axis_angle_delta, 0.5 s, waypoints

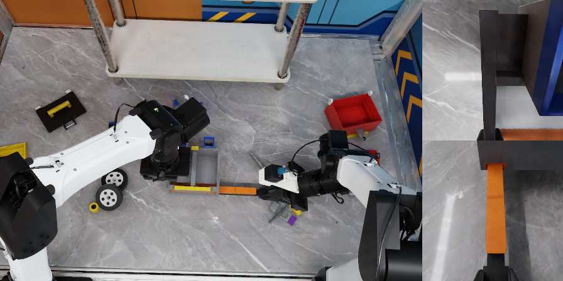R 230 -182 50, 0 78 -63, 100 -1 -1, 20. L 253 46 86, 0 0 -100, -2 -100 0, 7. Camera -43 -40 890, 43 -1 -90, 2 -100 2

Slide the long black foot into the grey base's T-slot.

right position: 0.2 4.7 0.2; rotation: 1.00 -0.01 -0.04 1.5; gripper: 0.7
left position: 0.0 0.1 0.0; rotation: -0.23 -0.28 0.93 0.4; gripper: 0.0
